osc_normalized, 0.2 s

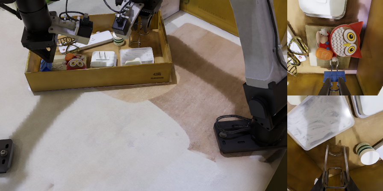R 330 -81 57, 2 -3 -100, 50 86 -2, 29. L 235 146 64, 3 -1 -100, -100 1 -3, 15. Camera -328 -29 566, 64 -6 -77, -9 -100 -1

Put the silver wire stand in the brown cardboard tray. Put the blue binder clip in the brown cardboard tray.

[-0.008, -0.003, -0.009, 0.000, 0.008, 0.000, 0.49, -0.010, 0.006, -0.011, 0.018, 0.018, -0.001, 0.81]
